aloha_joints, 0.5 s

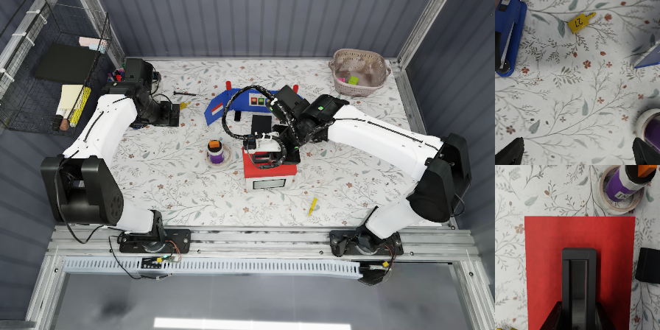R joints 49 86 72 -56 -10 -46, 200 -30 152, 9 39 -92, 99 9 13, 23. L joints -1 80 67 -52 1 0, 330 297 153, 42 -1 -91, -3 -100 0, 90. Camera -196 23 840, 47 2 -88, 1 -100 -1
[-0.024, 1.396, 1.164, -0.900, 0.010, 0.004, 0.99, 0.854, 1.503, 1.265, -0.975, -0.182, -0.801, 0.26]

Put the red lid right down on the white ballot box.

[-0.024, 1.396, 1.164, -0.900, 0.010, 0.004, 1.00, 0.819, 1.616, 1.359, -1.087, -0.242, -0.810, 0.00]
